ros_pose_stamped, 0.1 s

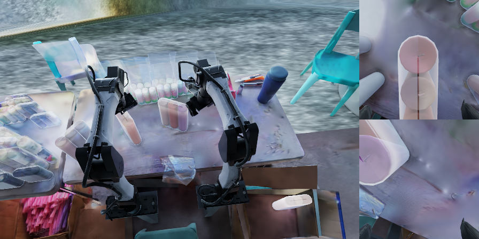R 338 -137 218, 14 8 -99, 51 -86 0, 91. L 360 213 230, 28 17 -95, 51 -86 0, 92. Camera -148 -11 941, 52 -3 -85, -10 -99 -3
right_pose: {position: {x: 0.3383, y: -0.1374, z: 0.2180}, orientation: {x: -0.961, y: -0.264, z: -0.076, w: 0.019}}
right_gripper: {position: 0.0911}
left_pose: {position: {x: 0.3595, y: 0.2132, z: 0.2297}, orientation: {x: -0.951, y: -0.263, z: -0.159, w: 0.047}}
left_gripper: {position: 0.0918}

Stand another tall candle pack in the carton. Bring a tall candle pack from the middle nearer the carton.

right_pose: {position: {x: 0.3555, y: -0.0979, z: 0.2317}, orientation: {x: -0.942, y: -0.319, z: -0.094, w: 0.033}}
right_gripper: {position: 0.0918}
left_pose: {position: {x: 0.3594, y: 0.2133, z: 0.2297}, orientation: {x: -0.951, y: -0.262, z: -0.159, w: 0.046}}
